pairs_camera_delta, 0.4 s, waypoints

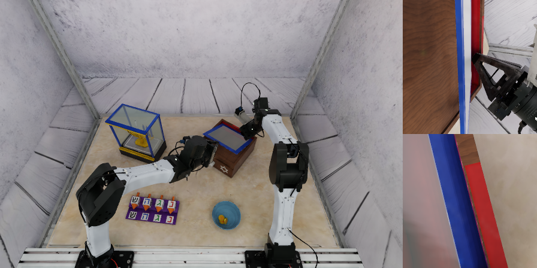R 203 -3 1024, -30 26 92, 79 -47 39, 0. L 58 52 879, 56 -28 78, 25 -84 -48, 35. Camera 879, 0 -65 -76

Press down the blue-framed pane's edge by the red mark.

R: position x=-1 y=-26 z=-36 rotation rx=-0.2 ry=+0.3 rz=+0.4 | L: grip=+1
